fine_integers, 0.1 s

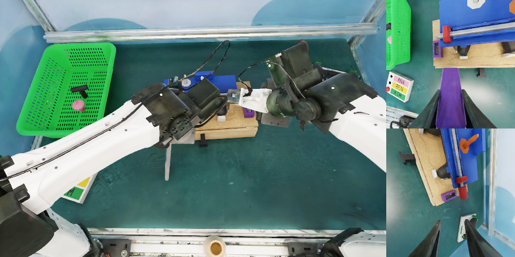R 345 -140 191, 54 16 -83, 84 -16 51, 41. L 287 95 166, 44 21 -87, 4 -98 -21, 36. Camera 2 6 708, 47 5 -88, 2 -100 -5
34539,-14013,19102,20807,18572,7739,4119,28661,9509,16612,-28500,131,-6653,3602

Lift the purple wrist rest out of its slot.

36479,-12321,19586,18786,18565,7209,4002,26710,13288,15699,-29532,51,-4605,3128
